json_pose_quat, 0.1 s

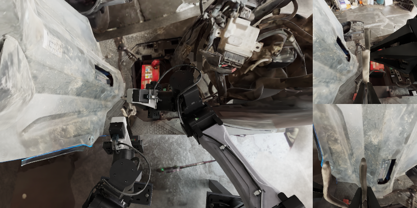R 328 195 239, -1 97 -24, 99 4 10, 9. L 261 197 237, 90 17 -40, 17 -99 -4, 5. Camera 236 71 785, 16 8 -98, 12 -99 -6
{"right": {"position": [0.328, 0.195, 0.239], "rotation": [0.415, -0.522, -0.590, -0.455], "gripper": 0.009}, "left": {"position": [0.261, 0.197, 0.237], "rotation": [0.061, -0.835, -0.060, -0.543], "gripper": 0.005}}

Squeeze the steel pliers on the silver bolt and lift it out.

{"right": {"position": [0.284, 0.203, 0.221], "rotation": [0.446, -0.508, -0.600, -0.428], "gripper": 0.000}, "left": {"position": [0.240, 0.200, 0.224], "rotation": [0.067, -0.827, -0.076, -0.552], "gripper": 0.006}}
